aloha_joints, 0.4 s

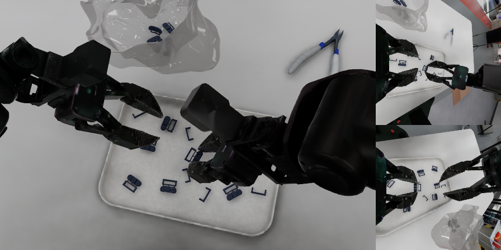R joints -52 -31 73 -102 -60 55 -6, 417 39 45, 24 50 -84, 88 -47 -3, 27. L joints -48 47 -62 -84 20 10 -63, 455 110 94, -6 -70 -72, -100 9 -1, 36. Camera 152 -6 852, 37 8 -92, 3 -100 -7
[-0.842, 0.827, -1.078, -1.471, 0.343, 0.168, -1.094, 0.38, -0.913, -0.549, 1.273, -1.784, -1.050, 0.967, -0.100, 0.29]

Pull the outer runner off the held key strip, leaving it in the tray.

[-0.818, 0.775, -1.076, -1.389, 0.290, 0.063, -1.156, 0.39, -0.967, -0.575, 1.353, -1.779, -0.932, 0.874, 0.070, 0.17]
